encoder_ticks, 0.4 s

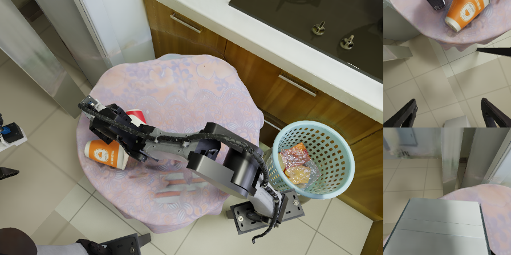R joints 51 121 76 16 13 7, 398 171 95, 72 50 -48, 58 -81 2, 59. L joints 31 99 102 -92 15 105, 286 370 219, 16 -21 -97, -96 -27 -10, 82. Camera 41 -23 806, 33 -9 -94, -26 -97 0
2624,3429,2910,2229,2201,2123,59,2397,3173,3212,1001,2220,3246,82

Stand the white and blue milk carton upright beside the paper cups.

2628,3439,2900,2271,2205,2126,79,2397,3173,3212,1001,2220,3246,81
